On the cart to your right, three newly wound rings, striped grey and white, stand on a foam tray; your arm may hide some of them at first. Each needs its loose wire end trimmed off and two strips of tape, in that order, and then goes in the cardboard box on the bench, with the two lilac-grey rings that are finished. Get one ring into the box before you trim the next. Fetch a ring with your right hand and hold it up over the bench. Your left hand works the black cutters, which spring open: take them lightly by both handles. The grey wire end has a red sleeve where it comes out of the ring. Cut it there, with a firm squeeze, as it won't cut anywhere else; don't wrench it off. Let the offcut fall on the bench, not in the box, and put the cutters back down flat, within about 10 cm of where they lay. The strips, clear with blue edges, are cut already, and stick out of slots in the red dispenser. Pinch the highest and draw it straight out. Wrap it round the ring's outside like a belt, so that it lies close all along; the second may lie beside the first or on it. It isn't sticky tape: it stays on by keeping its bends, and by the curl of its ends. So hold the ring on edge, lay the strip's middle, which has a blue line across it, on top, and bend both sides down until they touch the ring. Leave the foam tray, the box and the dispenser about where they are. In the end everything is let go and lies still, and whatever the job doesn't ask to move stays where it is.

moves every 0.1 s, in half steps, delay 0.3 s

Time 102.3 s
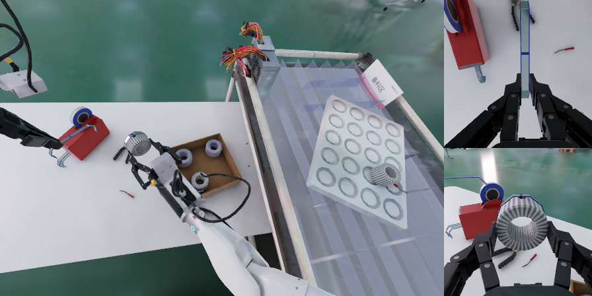C561 R457634320434515574575499566061e567593216 L412629314520597513578492437010e381515251

L543490519498506498500
L551490521498508498500
L570486531498512496500
L541490519498506498500
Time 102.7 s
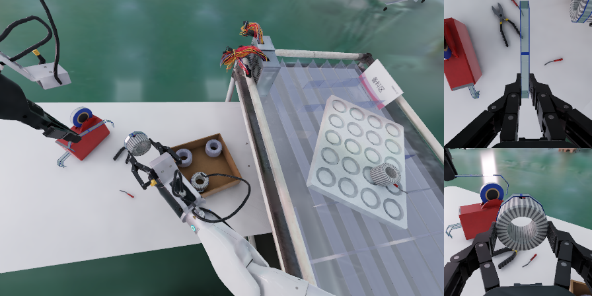C561 R457634320434515574575499566061e567593216 L422627318522597511574490433010e387514258

L545492511498506498500
L552492507498506498500
L560490508498508498500
L542492507
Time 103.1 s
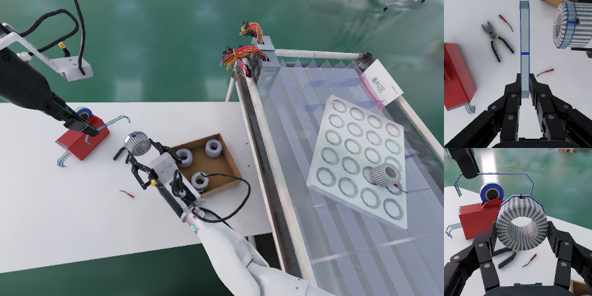C561 R457634320434515574575499566061e567593216 L432625322525597508570488429010e394514265

L530494496
L523496488
L517498487
L511500491
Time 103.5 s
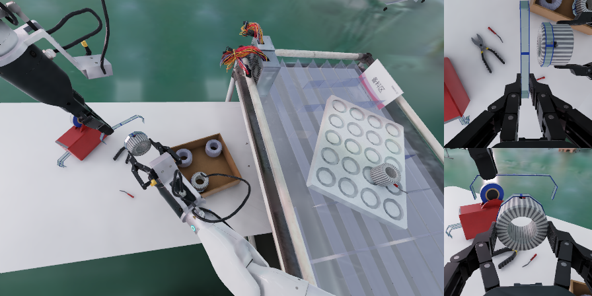C561 R457634320434515574575499566061e567593216 L442623323526596505567486427010e398513269

L511500493500502500500
L508500495
L511500493
L511500493
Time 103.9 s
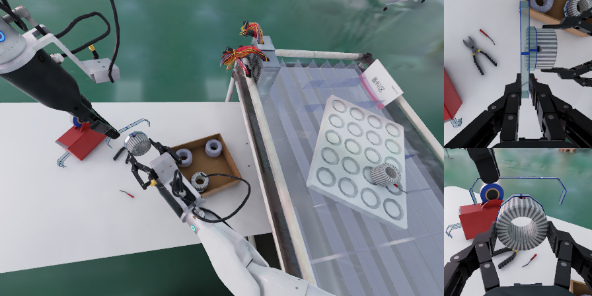C561 R457634320434515574575499566061e567593216 L446623320526596505567486427010e397513269

L506500496
hold
hold
L498500504
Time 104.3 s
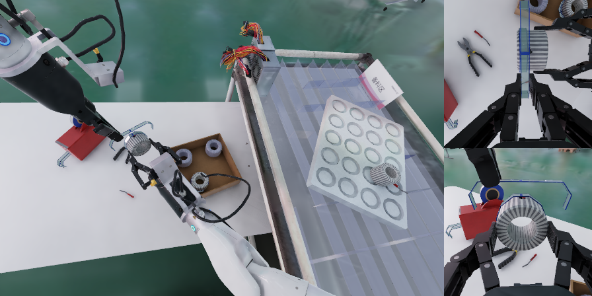C561 R457634320434515574575499566061e567593216 L449623318527596505566485426010e397512269

hold
hold
hold
hold
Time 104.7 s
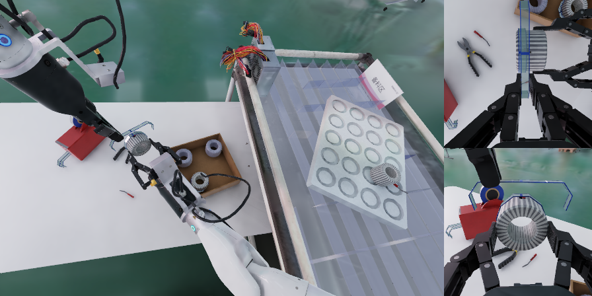C561 R457634320434515574575499566061e567593216 L449623318527596505566486426010e397513268

hold
L502512498504500498500
L502524498506502498500
L500524494
L500516496
L502508498
L500504496
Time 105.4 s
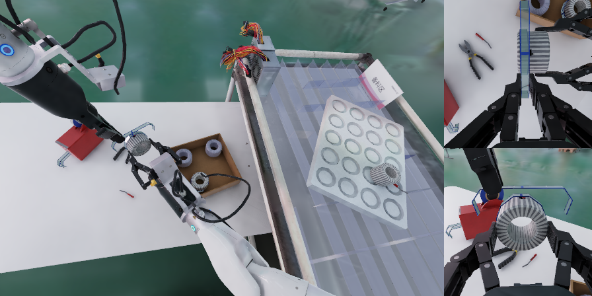C561 R457634320434515574575499566061e567593216 L449625318527596507566487426010e395514267

L500502498500500500512
L500502498500500500512
L500502498500500500509
hold
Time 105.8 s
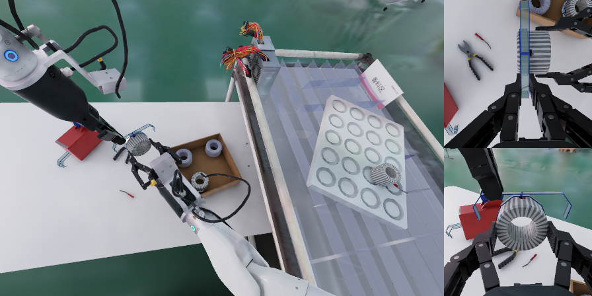C561 R457634320434515574575499566061e567593216 L449627318527596508565488425011e395515267

hold
hold
hold
L502480506500506506500
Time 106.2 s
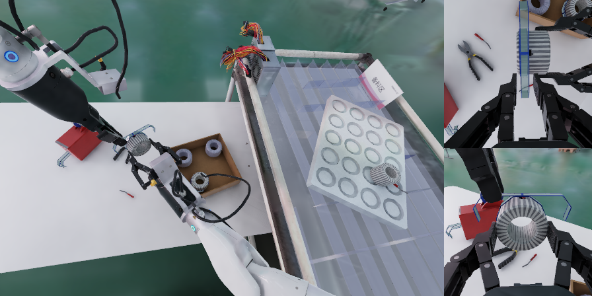C561 R457634320434515574575499566061e567593216 L449627318527596508565488425021e396514267

L505460512499514512500
L515470519501522518500
L517494515501524520500
L510502507499516512500
L507500509499512512500
L507500509499514514500
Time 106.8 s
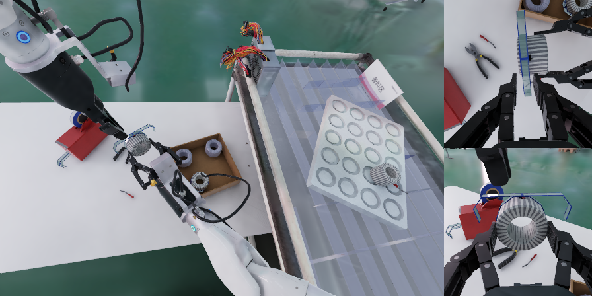C561 R457634320434515574575499566061e567593216 L451622320519598505558493419021e403510273

L515500509499518514500
L507500509497516514500
L509500509497516512500
L511500509497514512500
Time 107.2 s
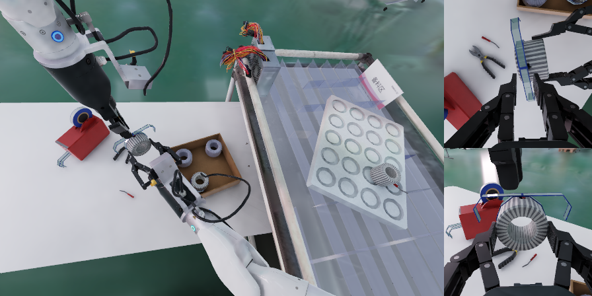C561 R457634320434515574575499566061e567593216 L453623322510599503549498413021e413508278

L508500507497510510500
L504500502500540506540
L498500498500572502540
L500500496500580500539
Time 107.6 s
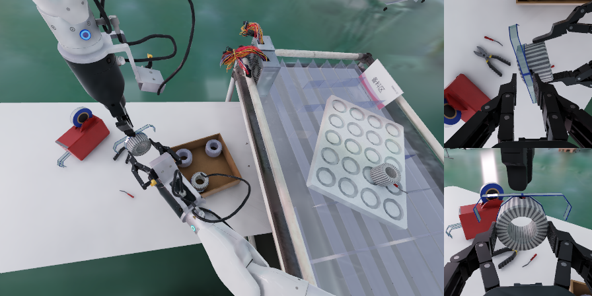C561 R457634320434515574575499566061e567593216 L455623324502600501540500408021e424508283

L500500498500580500521e502492500
L500500498500580500510e506492500
L504498502500578500500
L504498502500578500500
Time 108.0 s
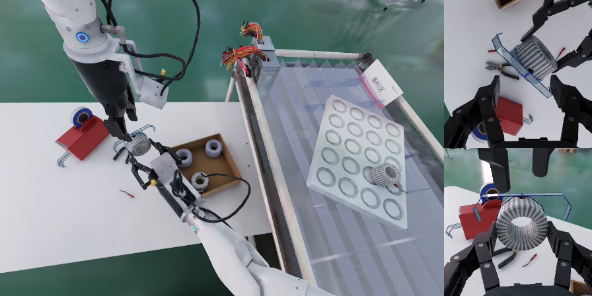C561 R457634320434515574575499566061e567593216 L455624324500600501489501401066e426508283

L502498500500578500500
L500498498500544500500
L500498498500508500500
hold
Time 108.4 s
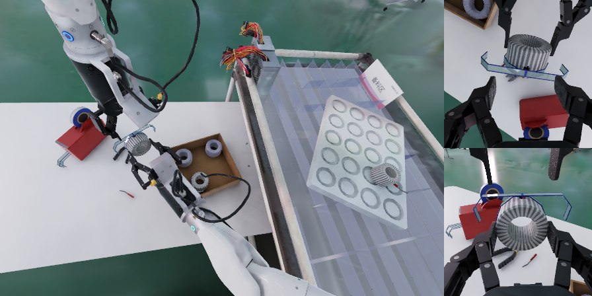C561 R457634320434515574575499566061e567593216 L455624324500600501433501425072e426508283

hold
hold
L500516498
L500534496
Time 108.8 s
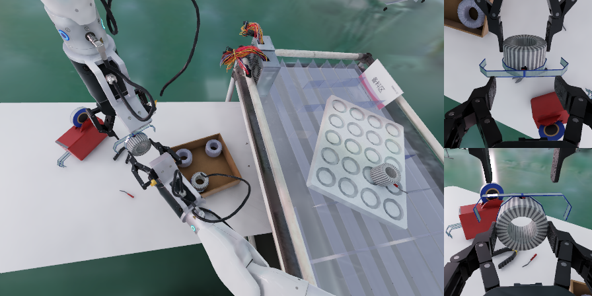C561 R457634320434515574575499566061e567593216 L454624324500600501426501433072e426508283

L502544496
L502544496
L504544496
R502496502 L504546494
R500496502 L502528496498502500492
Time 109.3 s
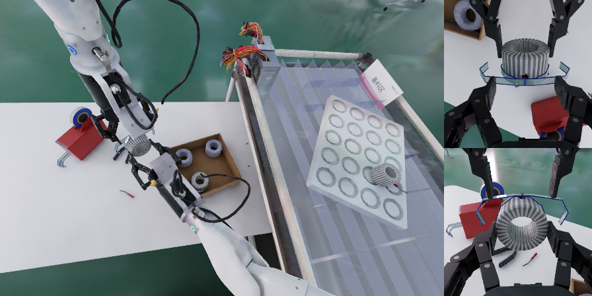C561 R457634319434516574575500567061e567593216 L455630323500600501426501433072e426512283

R500490504 L502512496498502500492
R500492504 L500502498500500500493
R498494502 L502502498
R498494502
